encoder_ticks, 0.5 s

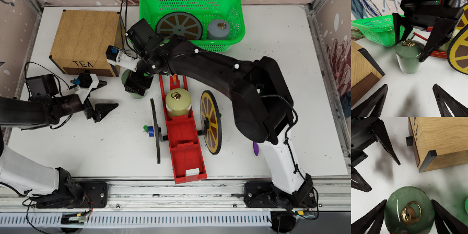R joints 47 132 109 -34 -17 -24, 359 140 80, 13 56 -82, 97 -25 -2, 80. L joints 13 98 27 19 63 49, 311 222 57, 45 -81 -38, -87 -49 2, 86. Camera -1 0 700, 34 0 -94, 0 -100 0
2581,3555,3284,1660,1857,1779,80,2193,3168,2356,2259,2764,2607,86

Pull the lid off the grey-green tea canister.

2584,3555,3268,1690,1841,1768,69,2195,3172,2356,2259,2765,2608,87
